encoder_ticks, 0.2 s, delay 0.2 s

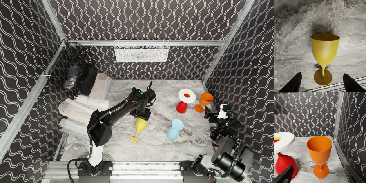R joints -41 75 18 51 -40 -3, 323 -447 179, 99 -3 -10, -3 -100 -2, 95. L joints -45 112 103 -76 -1 -22, 277 36 146, 5 -2 -100, -38 -93 0, 70. Camera -120 56 908, 63 0 -78, 0 -100 0
1578,2904,2249,2627,1596,2015,95,1532,3326,3215,1178,2035,1793,70

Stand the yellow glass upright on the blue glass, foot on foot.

1578,2904,2249,2628,1596,2015,96,1522,3336,3124,1278,2035,1797,95
